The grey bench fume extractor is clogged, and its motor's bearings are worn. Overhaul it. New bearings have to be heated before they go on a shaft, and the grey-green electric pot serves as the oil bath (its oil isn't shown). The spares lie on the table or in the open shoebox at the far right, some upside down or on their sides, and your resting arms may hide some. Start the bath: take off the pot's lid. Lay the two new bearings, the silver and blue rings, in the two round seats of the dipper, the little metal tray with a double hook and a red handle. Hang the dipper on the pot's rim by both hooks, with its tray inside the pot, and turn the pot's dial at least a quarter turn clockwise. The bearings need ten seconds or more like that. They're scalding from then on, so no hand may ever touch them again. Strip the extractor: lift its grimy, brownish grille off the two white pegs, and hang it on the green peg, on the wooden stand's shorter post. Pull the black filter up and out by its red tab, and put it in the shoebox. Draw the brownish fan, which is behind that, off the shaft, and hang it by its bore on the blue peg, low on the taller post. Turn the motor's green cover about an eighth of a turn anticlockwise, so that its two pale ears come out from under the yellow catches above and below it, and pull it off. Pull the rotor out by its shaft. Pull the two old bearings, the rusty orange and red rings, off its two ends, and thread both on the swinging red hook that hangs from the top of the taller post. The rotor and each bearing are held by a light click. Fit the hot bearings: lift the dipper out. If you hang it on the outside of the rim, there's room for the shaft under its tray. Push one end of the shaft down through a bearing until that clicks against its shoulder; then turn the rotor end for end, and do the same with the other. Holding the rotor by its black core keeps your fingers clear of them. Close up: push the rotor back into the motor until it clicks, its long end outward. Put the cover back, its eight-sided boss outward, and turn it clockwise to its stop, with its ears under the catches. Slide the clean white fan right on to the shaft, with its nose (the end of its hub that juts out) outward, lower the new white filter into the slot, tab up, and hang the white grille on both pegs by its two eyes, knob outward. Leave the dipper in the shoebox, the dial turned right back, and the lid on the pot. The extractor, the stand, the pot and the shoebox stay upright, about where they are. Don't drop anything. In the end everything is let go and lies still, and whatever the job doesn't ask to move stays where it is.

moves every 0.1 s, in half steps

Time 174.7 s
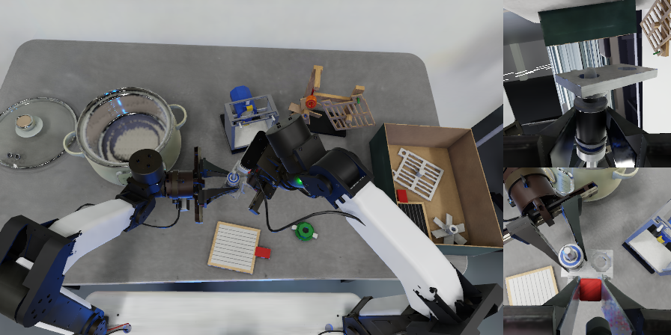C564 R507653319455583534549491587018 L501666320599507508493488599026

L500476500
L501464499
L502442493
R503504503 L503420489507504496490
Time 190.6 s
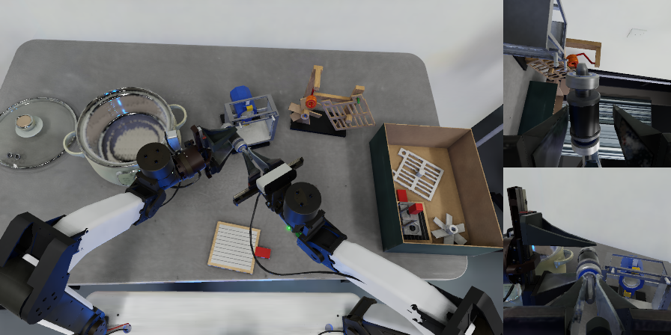C564 R505656333446514583584501554009 L499658343582500557492401512042

L438508457496492507500
L425514445493486513500
R521506488504504501492 L413524433488476522500
R543518472506508503492 L405534431484466529500
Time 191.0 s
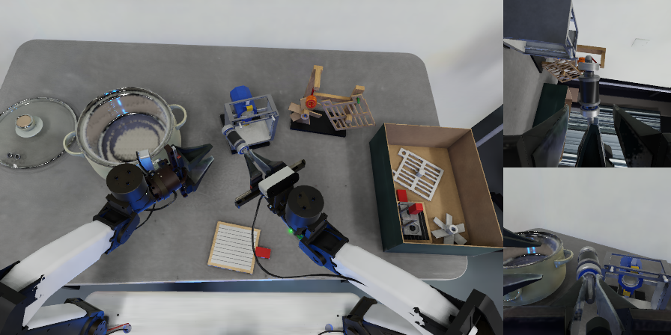C564 R507657331447513584584501554009 L485659331576509564499401515042

R570542466508514503492 L401542426481462532500
R590558466513518504492 L398548426478462535500
R578580494514520506492 L406548432480466534500
R556590524517520509492 L416546436481468532500
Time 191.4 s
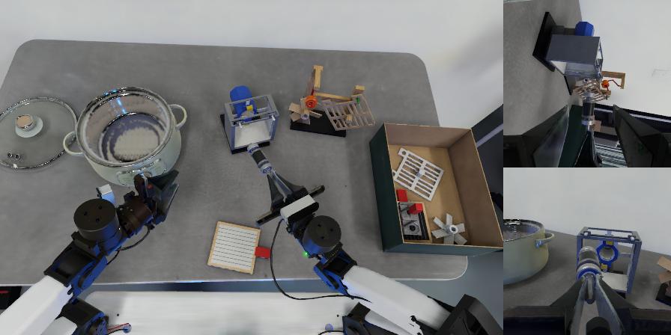C564 R521672326455508589589499545009 L468663317557527578512404525042

R532584542517516509492 L440538455484476524500
R519566546518514510492 L457530472488484517500
R503530547517508509492 L476518487493492510500
R495508544511504506492 L489510494497496506500
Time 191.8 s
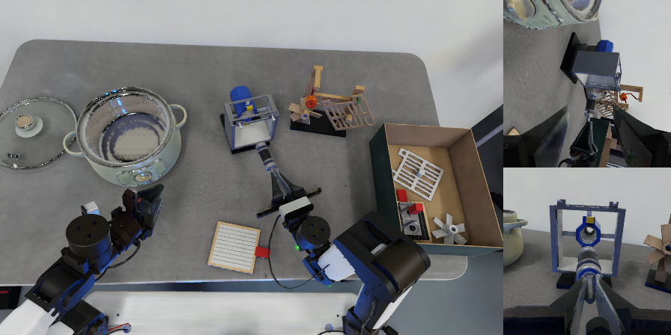C564 R524685335463500593593500537009 L461667312548536580518407532042

R487496544506502503492 L496506499
R484504544
R482510545 L496502501
R484514544494498497492 L496502501
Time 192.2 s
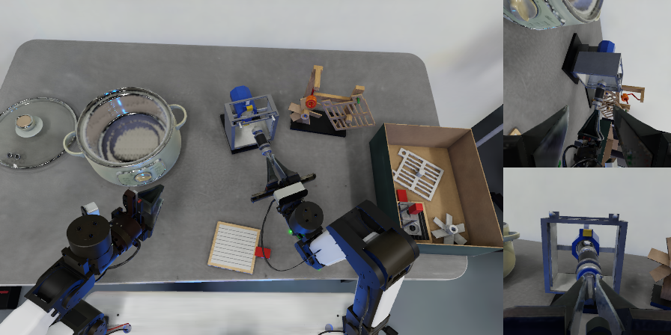C564 R521683344464496593593500536009 L461667312547537580518407532042

R484516535494498497492 L496502501
R487516529
R493516515
R497514506
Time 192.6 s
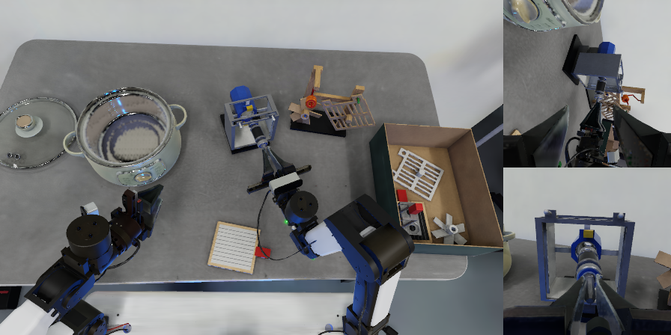C564 R519683349463497593593500537009 L461667312547537581518407532042

R500512500
R500512500
R500512500
R500512500
R500510500
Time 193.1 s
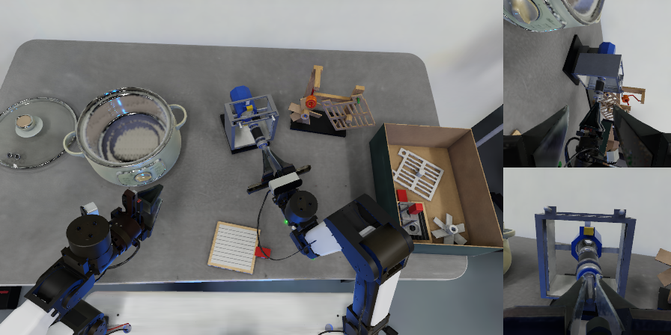C564 R519684349463498593593500537009 L461667312546537581518407532042

R500506500
hold
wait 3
R496500504500502500492
R491498508
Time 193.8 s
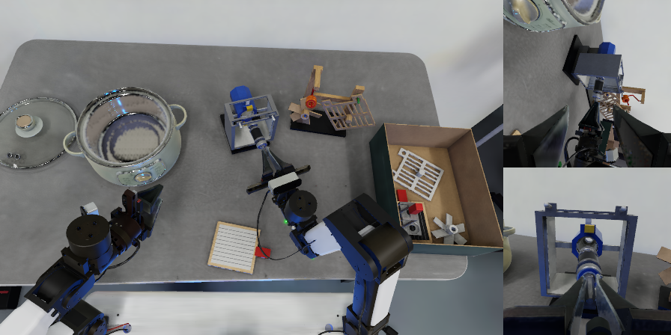C564 R518685350463499593593500537009 L461667312546537581518407532042

R490498510501504499492
R491498511501506499492
R491498511500506500492
R494498508
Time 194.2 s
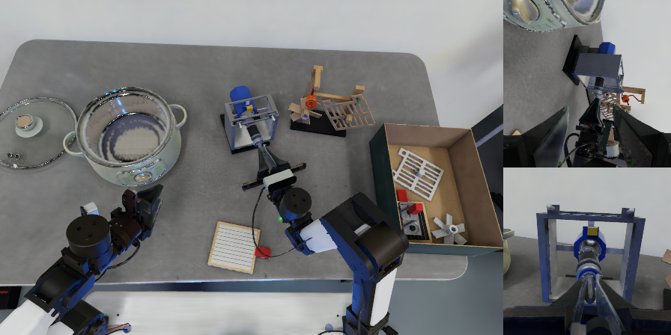C564 R516685351464498593593500536009 L461667312546537581518407532042

R498500510
R497500514
R497498517
R497498517
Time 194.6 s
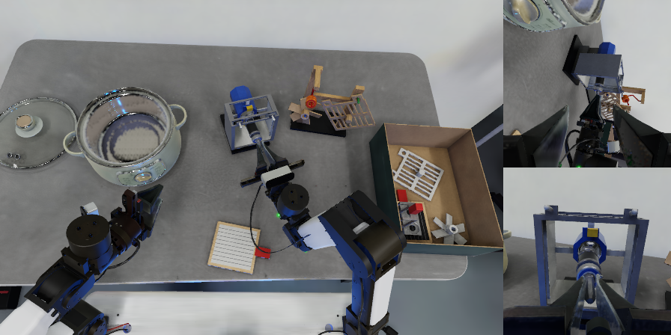C564 R515685354465498594594500535009 L461667312546537581518407532042

R498500516
R495500515
R495500515
R494500514
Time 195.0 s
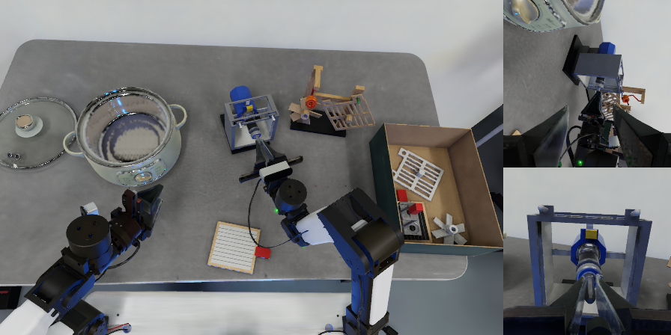C564 R515685357466498594594499534009 L461667312546537581518407532042

R494500514
R493500515
R496498513
R496500513
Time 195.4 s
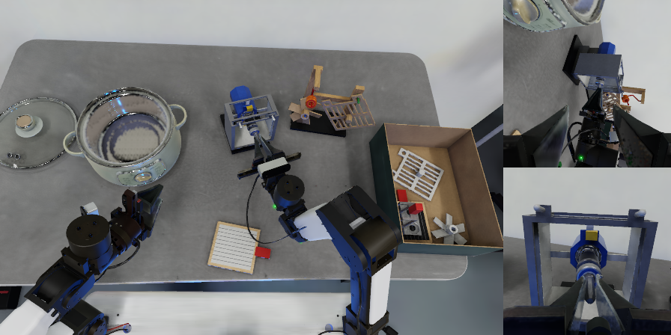C564 R514685359466498594594499534009 L461667312546537581518407532042

R494500514
R494500517
R494498514
R494500514
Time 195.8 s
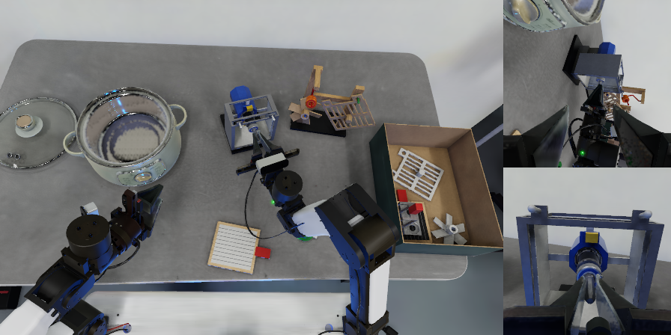C564 R513684362466498594594499534009 L461667312546537581518407532042

R493500515
R494500517
R493498515
R494500514
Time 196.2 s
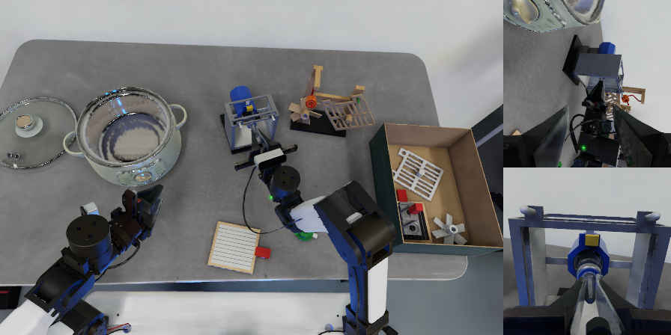C564 R512684365466498594594499534009 L461667312546537581518407532042

R493500515
R494500514
R496500507
hold
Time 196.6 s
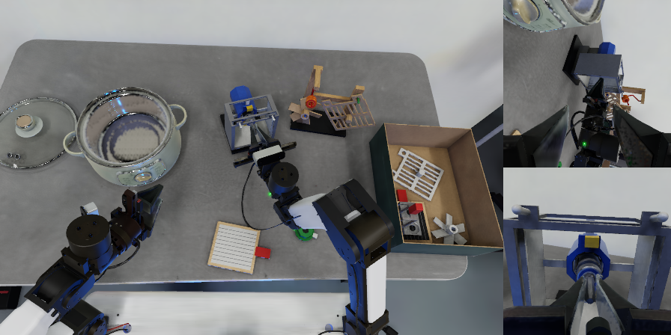C564 R511685367466499594594499534009 L461667312546537581518407532042

hold
hold
R497500506
R494500511
R491500514
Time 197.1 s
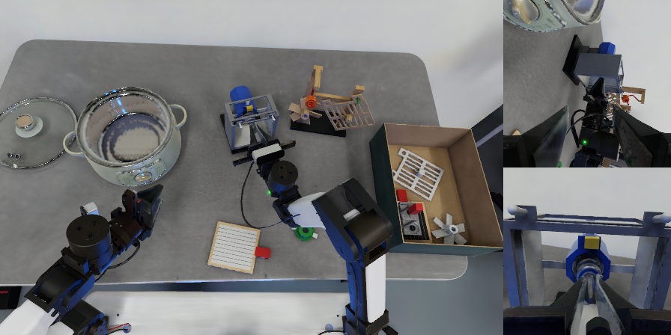C564 R511685368466498594594499534009 L461667312546537581518407532042

R493500515
R493500513
R493498510
R494498506
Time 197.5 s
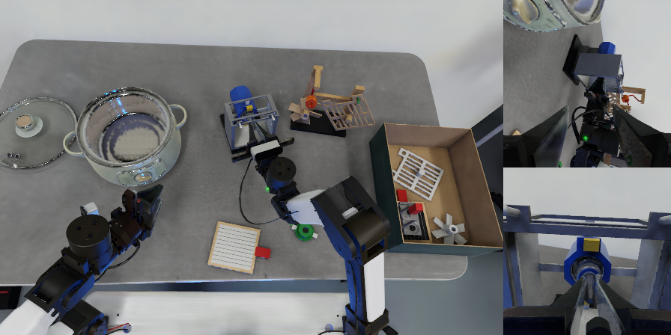C564 R510685370466499594594499534009 L461667312546537581518407532042

R496500501
R496500501
R496500501
R496500501
hold
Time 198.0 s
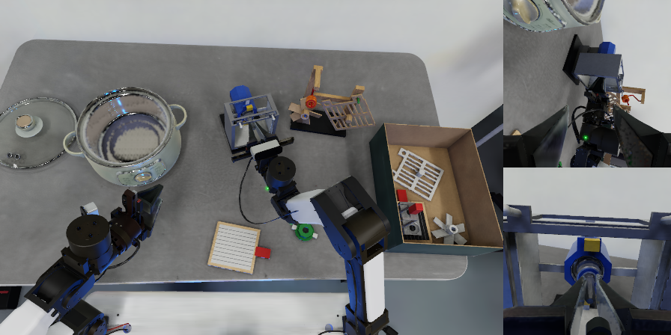C564 R510685370466499594594499534009 L461667312546537581518407532042

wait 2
R497500500501498501522
R499500499501498501522
R501500499500502500517
R508502500
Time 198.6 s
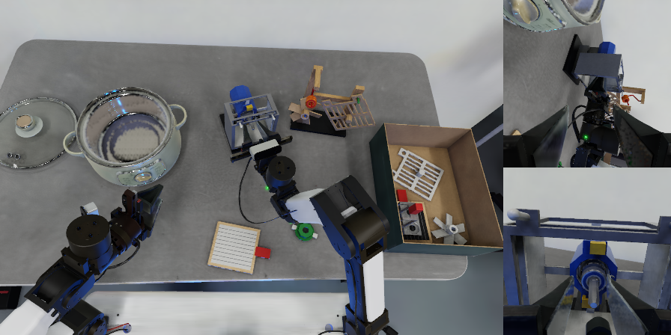C564 R509684370464498593593499536029 L461667312546537581518407532042

R507504499
R506502500
hold
hold
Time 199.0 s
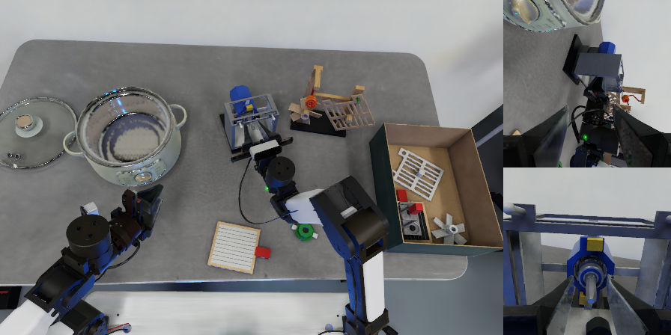C564 R509685370466498594594499534030 L461667312546537581518407532042

hold
hold
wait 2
R499502501500506500500
R499506504499512499500
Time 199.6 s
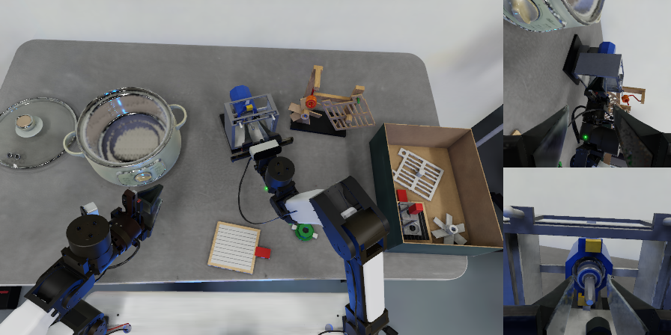C564 R509684370468498595595499532030 L461667312546537581518407532042

R496504504499508499500
R500508503
R501508501499502499470
R501508501500500500470
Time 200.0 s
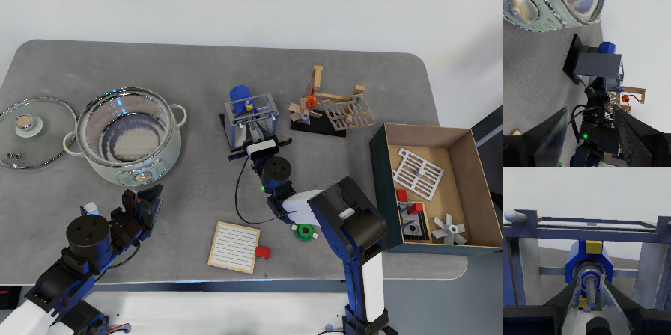C564 R509684371470498596596499530013 L461667312546537581518407532042

R500506503500500500484
R499506501500500500492
R500506503499500499492
R500506500499500499492
R500506500
R501506501
R500506500
R500504500
R500504500
R500506500
R500504500
R500504500
R500504500
R498502507
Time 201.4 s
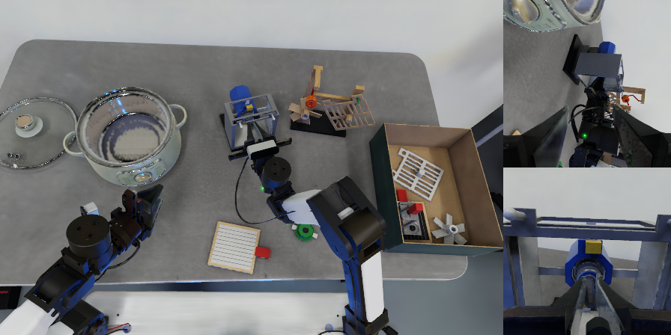C564 R509684371471498596596499529009 L461667312546537581518407532042

R496502513
R496502510
R499502504
hold
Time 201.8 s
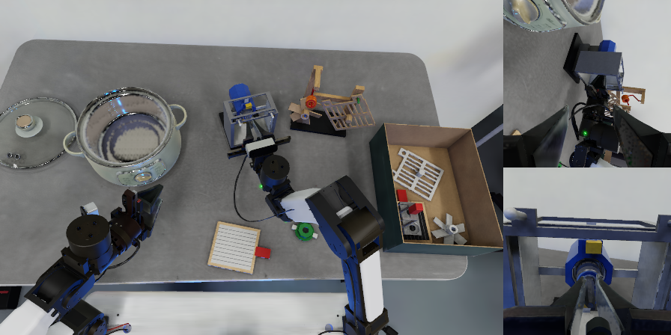C564 R509684372471498596596499529009 L461667312546537581518407532042

hold
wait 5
L512494519507510513460
L525490540512518524460
L541480569525532540471
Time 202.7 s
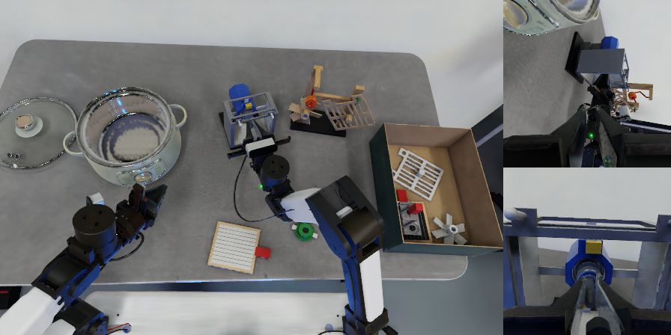C564 R509684372471498596596499529009 L464667317548540578530409528004

L552472586535542550491
L559470593539546557500
L559468593540548559500
L558472591539548560500
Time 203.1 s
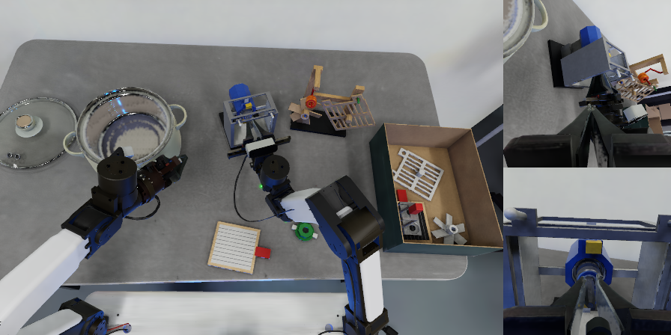C564 R509684372471498596596499529009 L474664335555542572564423497000

L555474591537548561500
L555482589536546563500
L555486589536546563500
L555488589533546563500
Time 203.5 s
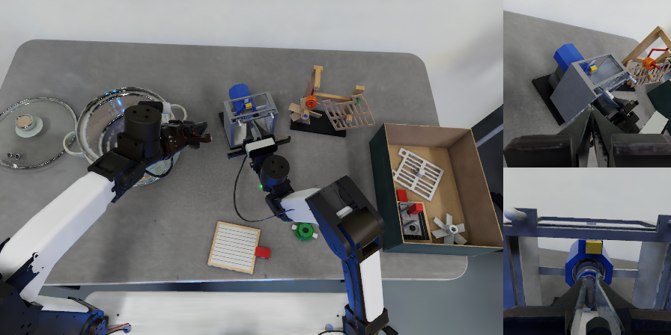C564 R509684372471498596596499529009 L484659353557548566581456462000

L557488587533548563500
L552492577529544558500
L547498569527540554500
L532518544518528538500
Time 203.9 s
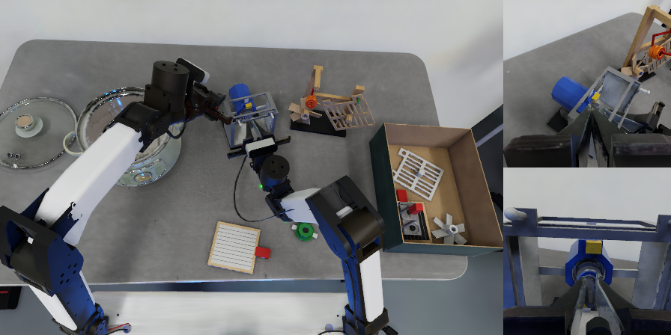C564 R509684372471498596596499529009 L493656368557555561576493436000

L519536526509518524500
L510544510503508511500
L507538504
L506524503
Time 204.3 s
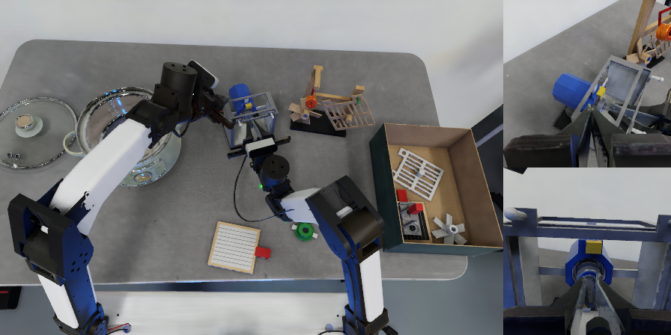C564 R509684372471498596596499529009 L494662370555558560573500432000

L504510504
L506504506
L506506503
L506506503
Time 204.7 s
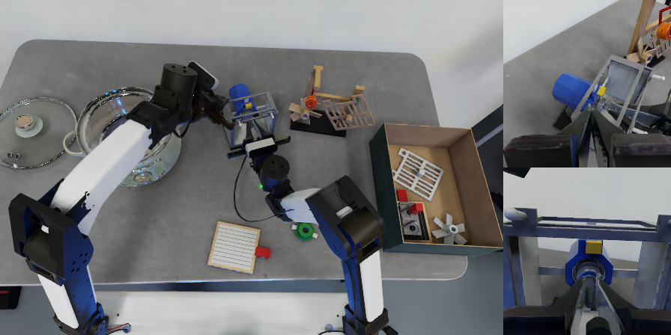C564 R509684372471498596596499529009 L494663370556558560573501432000

L506506503
L503504503
hold
hold
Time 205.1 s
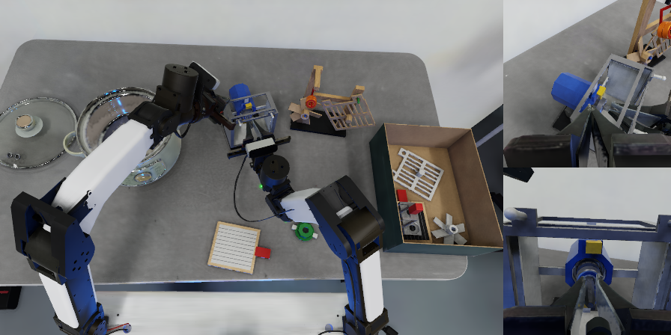C564 R509684372471498596596499529009 L495663370556558560573501432000

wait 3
L500506500
L500512500
L499518501
L497520500
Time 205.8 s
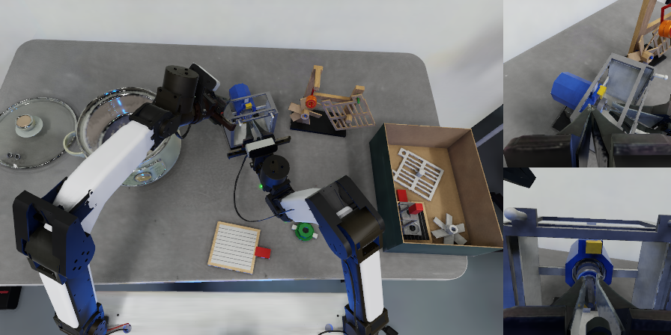C564 R509684372471498596596499529009 L495665371556558560573501432000

L497520500
L497520500
L496520501
L496520501
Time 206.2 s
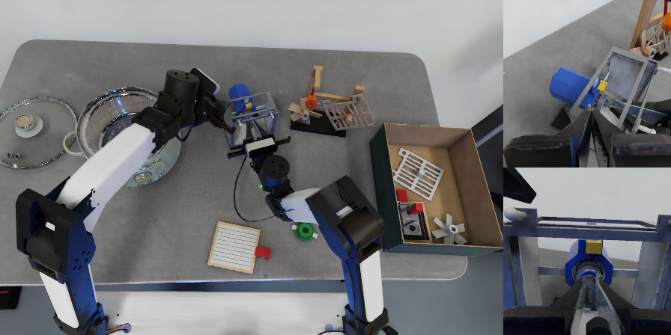C564 R509684372471498596596499529009 L495668371556558560573501432000

L496520501
L496520501
L496518501499498501500
L496518501
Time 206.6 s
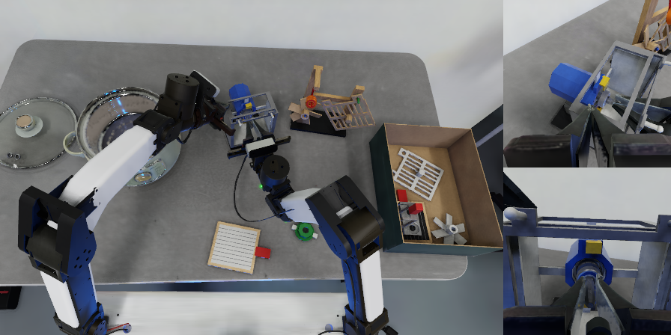C564 R509684372471498596596499529009 L494670371555557560573501432000

L494520500
L496526499
L500500500500500500500
L500500500500500500500
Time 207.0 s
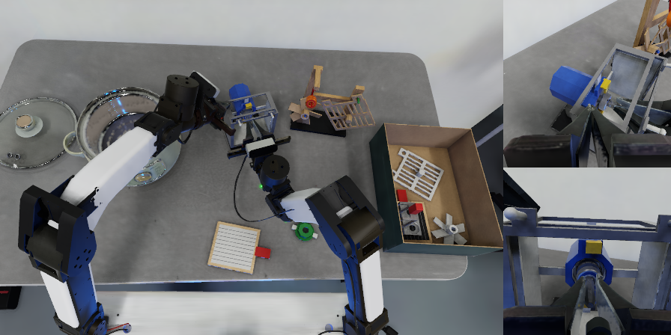C564 R509684372471498596596499529009 L495670372556556561573501432000

L499504499
hold
L499504499
L499504499
L499504499
L499508499
L499508499
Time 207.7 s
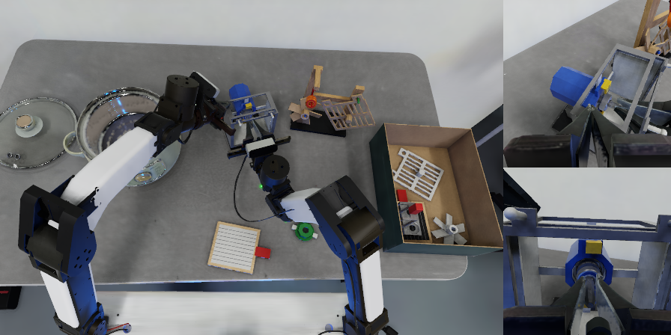C564 R509684372471498596596499529009 L495670372556555562573502432000

L499506499
L499506499
L499524499
L499528499
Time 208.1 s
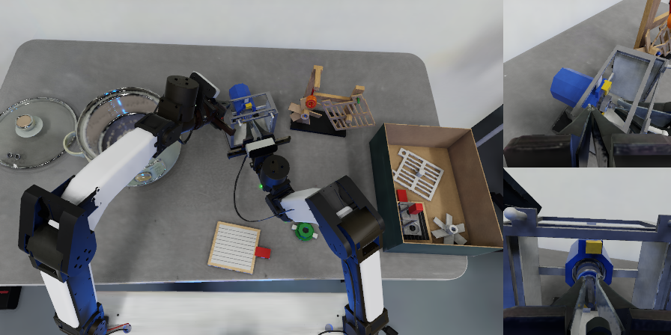C564 R509684372471498596596499529009 L495670372557554563573502432000

L499528496
L497532494494500503500
L496534493493500504500
L496538493490500504500
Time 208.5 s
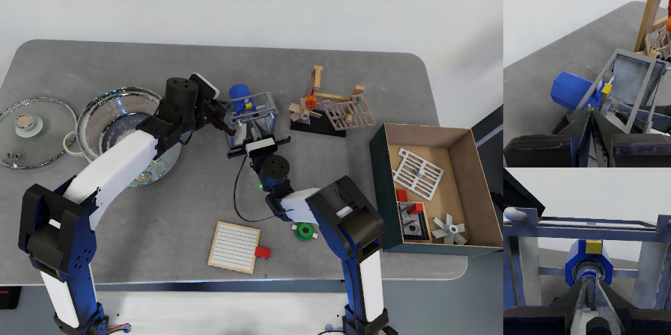C564 R509684372471498596596499529009 L495670373558551564573503432000

L494540491490500504500
L494542491489500505500
L493542490489498505500
L493544490487498507500
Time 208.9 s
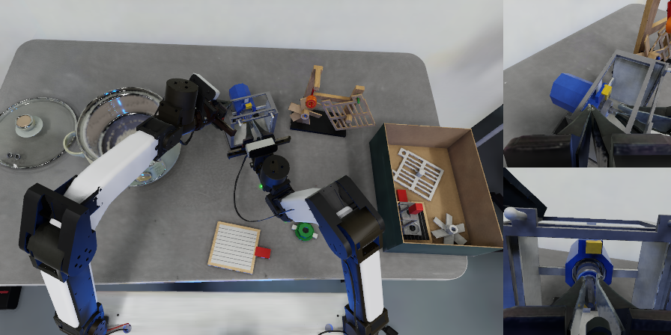C564 R509684372471498596596499529009 L496670373558550564573503432000

L492548491487498507500
L490550490487498507500
L492552489487498507500
L492554489486498508500
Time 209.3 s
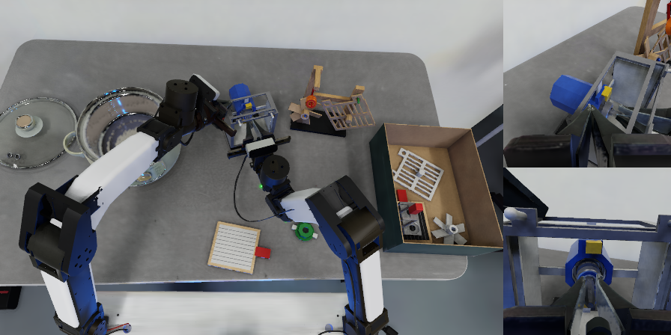C564 R509684372471498596596499529009 L496670374559548565573503431000

L489556488484498510500
L489558488484498510500
L490560487484498510500
L490564487483498508500
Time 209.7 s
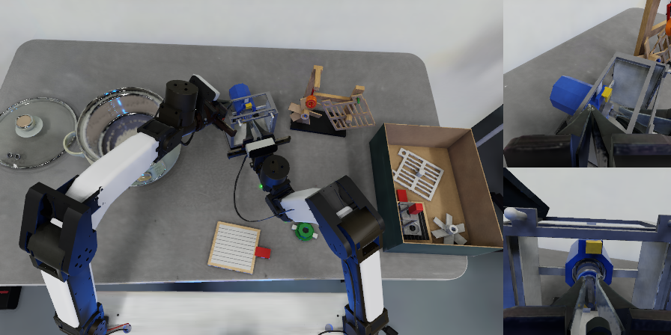C564 R509684372471498596596499529009 L496671374559547565573504431000

L490564487481498510500
L489566486481498510500
L488568484480498511500
L486568486480498511500
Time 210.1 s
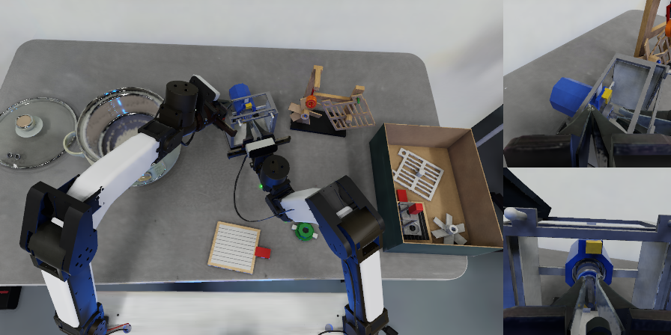C564 R509684372471498596596499529009 L496671374560546566573504431000

L488572484480498511500
L488572484480498511500
R497502503 L488574484479498512500
R496500504 L486574483479498512500
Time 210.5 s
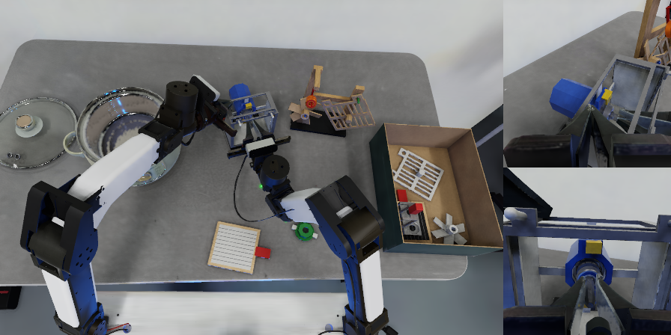C564 R509684372471498596596499529009 L497671374560545566573504431000

R494500506 L486574483479496512500
R496500507 L485574481479498512500
R496500507 L485574481476498512500
R496500507 L486574480476498512500
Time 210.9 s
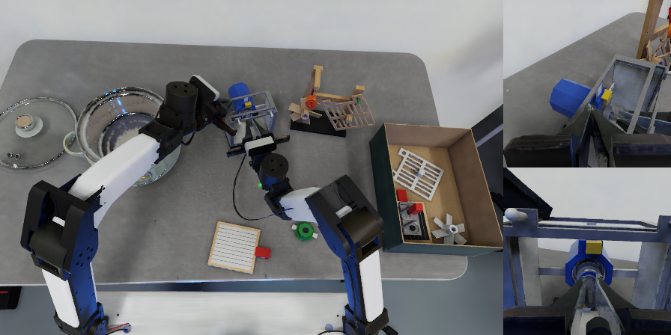C564 R508684373471498596596499529009 L496671375559545567573505432000

R496500507 L488574479476498512500
R496500507 L489572477476500512500
R497500506 L489572477476500512500
L489572477476500512500
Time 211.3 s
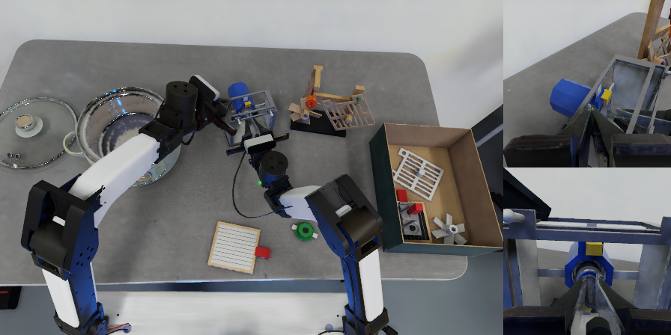C564 R508684374471498596596499529009 L496671375559545567573505432000

L489572477476500512500
L489572477476500512500
L489572477476500512500
L489572477476500512500
L489572477476500512500
L489572477477500511500
L489572477477500511500
L489570477476500512500
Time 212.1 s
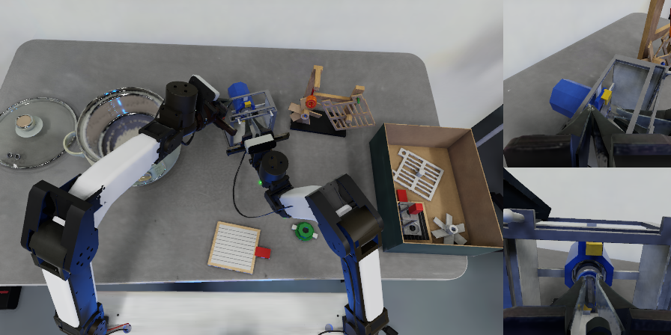C564 R508684374470498595595499530009 L496671375559544567573505432000

L489570477476500512500
L489572477476500512500
L489572477476500512500
L489572477476500512500
R500500500500500500522 L489570477477500511500
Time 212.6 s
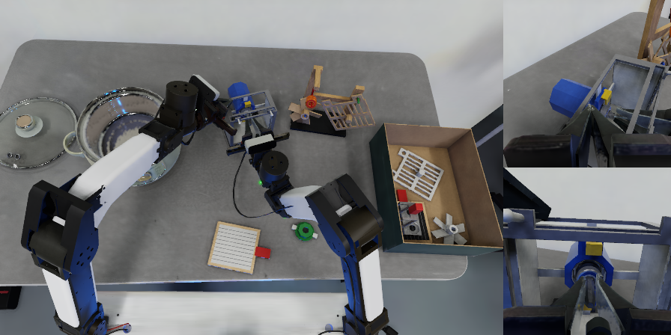C564 R508685374470499595595499530011 L496671375559545567573505432000

R500500500500500500522 L489570477477500511500
R499496501501500501517 L489572477476500512500
R497482500504500504500 L489572477476500512500
R497482500506500503500 L489572477476500512500
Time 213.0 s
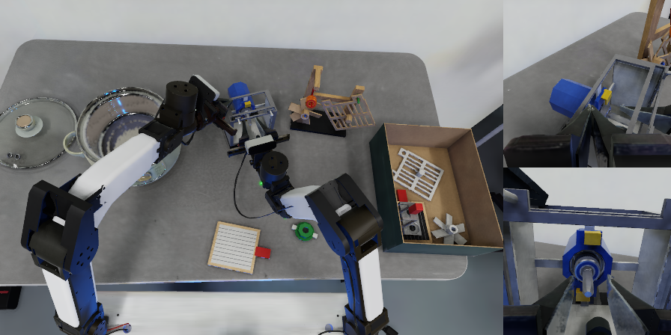C564 R508687374470501596596498530029 L496671375559545567573505432000

R497484500 L489570477476500512500
R499486501 L489570477477500511500
R500492500 L489572477477500511500
R500494500 L489572477476500512500
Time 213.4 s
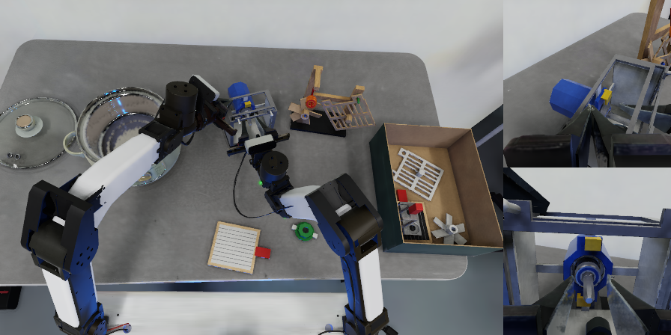C564 R508685374470499596596499530029 L496671375559544567573505432000

L489572477476500512500
L489572477476500512500
L489570477476500512500
L489572477476500512500
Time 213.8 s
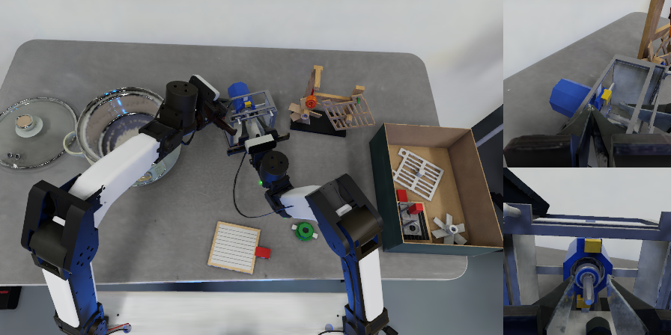C564 R508685374470499596596499530029 L496671375559545567573505432000

L489572477477500511500
L489572477477500511500
L489572477476500512500
L489570477476500512500
